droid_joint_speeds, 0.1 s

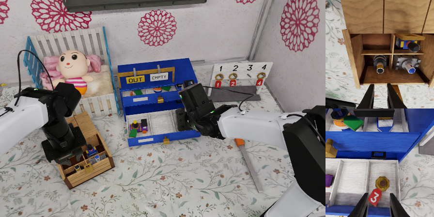R joints 26 91 51 -8 16 18, 389 -170 97, 71 4 -70, 3 -100 -2, 34. L joints -21 99 77 -68 1 -43, 286 191 102, 0 0 -100, 36 -93 0, 21. Camera -119 2 745, 65 -12 -76, -18 -98 0

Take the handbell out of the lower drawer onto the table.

[0.00, 0.05, 0.03, -0.03, -0.01, 0.01, 0.63, 0.00, 0.00, 0.00, 0.00, 0.00, 0.00, 0.77]
